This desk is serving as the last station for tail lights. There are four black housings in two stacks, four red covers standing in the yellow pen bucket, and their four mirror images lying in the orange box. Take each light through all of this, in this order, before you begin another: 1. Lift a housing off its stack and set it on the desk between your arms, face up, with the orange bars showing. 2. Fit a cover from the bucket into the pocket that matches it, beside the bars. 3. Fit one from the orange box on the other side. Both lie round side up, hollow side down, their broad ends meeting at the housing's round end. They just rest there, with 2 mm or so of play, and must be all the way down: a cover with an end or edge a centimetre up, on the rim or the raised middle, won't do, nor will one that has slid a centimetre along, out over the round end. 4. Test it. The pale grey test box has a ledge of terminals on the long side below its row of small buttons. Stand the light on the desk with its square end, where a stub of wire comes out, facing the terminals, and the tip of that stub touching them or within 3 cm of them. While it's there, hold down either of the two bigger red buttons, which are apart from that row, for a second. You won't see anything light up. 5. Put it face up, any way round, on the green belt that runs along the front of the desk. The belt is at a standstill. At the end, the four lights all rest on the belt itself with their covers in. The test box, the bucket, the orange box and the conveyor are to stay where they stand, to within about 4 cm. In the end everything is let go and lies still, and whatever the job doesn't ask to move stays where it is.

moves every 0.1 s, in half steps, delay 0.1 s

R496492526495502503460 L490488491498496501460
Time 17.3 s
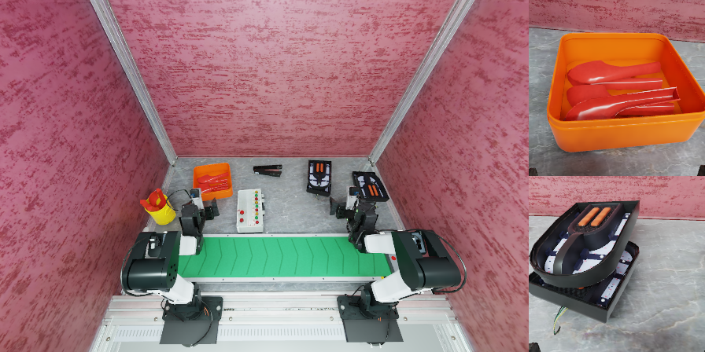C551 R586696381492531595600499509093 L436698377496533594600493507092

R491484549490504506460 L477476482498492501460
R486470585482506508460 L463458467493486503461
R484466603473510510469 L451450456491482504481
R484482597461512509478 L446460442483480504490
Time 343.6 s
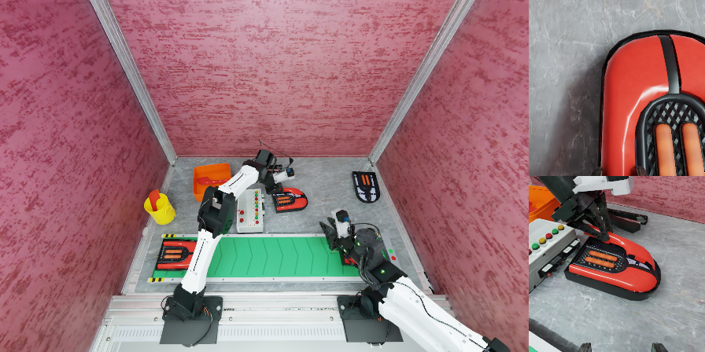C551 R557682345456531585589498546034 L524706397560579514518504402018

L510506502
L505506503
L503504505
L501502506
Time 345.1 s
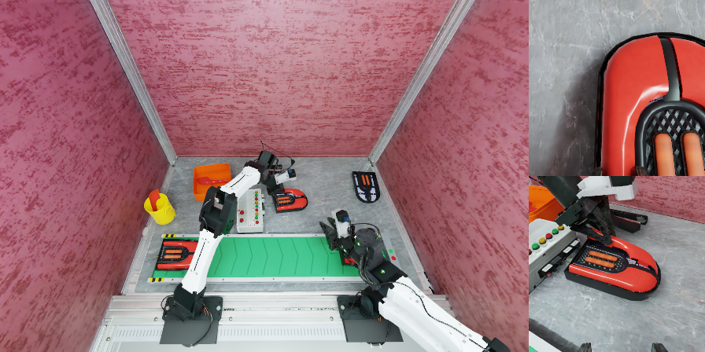C551 R557682345456531585589498546034 L525707397560579514518504402018

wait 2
L500502498
L500504498
L502508499
L502512499500498500490
L502512499
L501514496
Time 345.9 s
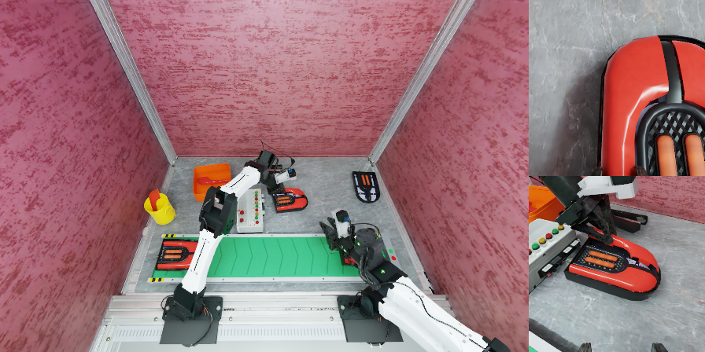C551 R557682345456531585589498546034 L525707398561578515518504402018

L499514494498498501514
L497514493498498501509
L497514493498500501506
L498514491
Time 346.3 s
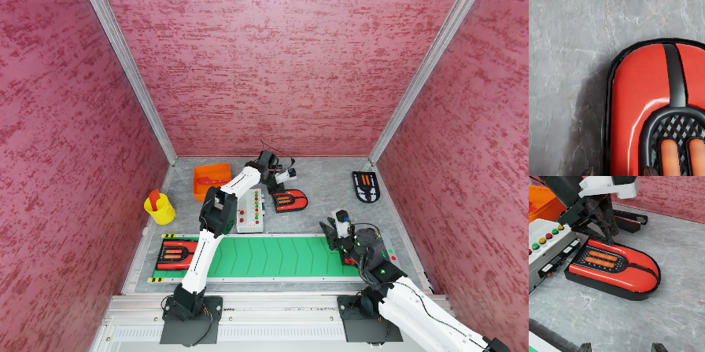C551 R557682345456531585589498546034 L526707398561578515519505402027

L499508494
L499504496
hold
L502480500
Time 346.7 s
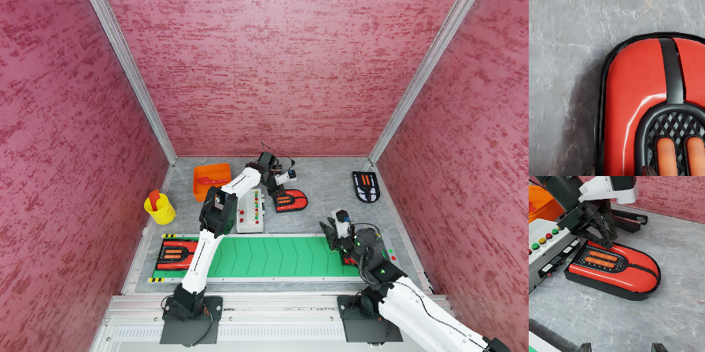C551 R557682345456531585589498546034 L526709397560578514519504402027

L506460501
L508444502
L512432503
L479454491494492509473
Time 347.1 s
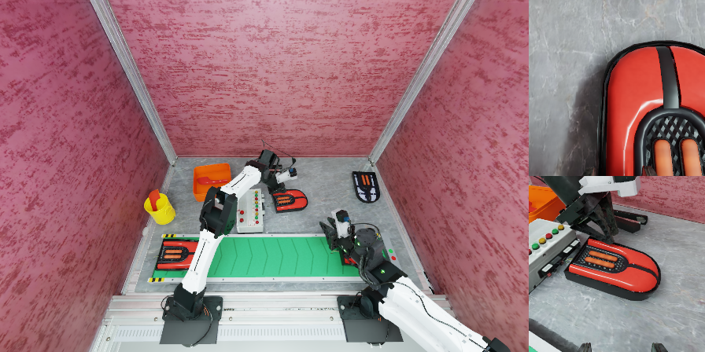C551 R557682345456531585589498546034 L527703398561578516518505402027

L448478478485484519473
L407492458478474532491
L379480445476468540500
L363464437477464544500
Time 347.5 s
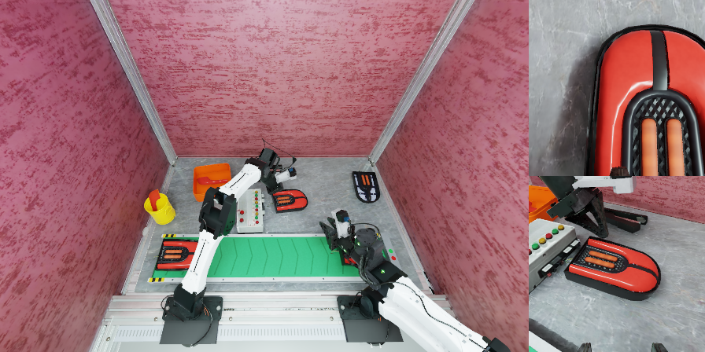C551 R557682345456531585589498546034 L519704392549586511525498403000

L353456437479462546500
L351462426478462548500
L351472416476464550500
L356474411476468548500
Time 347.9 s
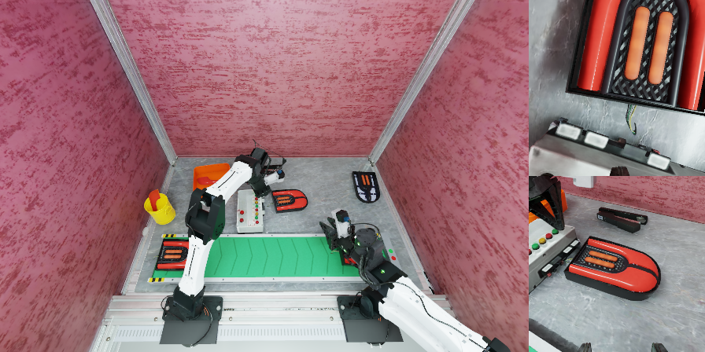C551 R557682345456531585589498546034 L502699384530595510540497409000

L361472410479470546500
L381470421482476541500
L397470431486480536500
L432476455490486524500
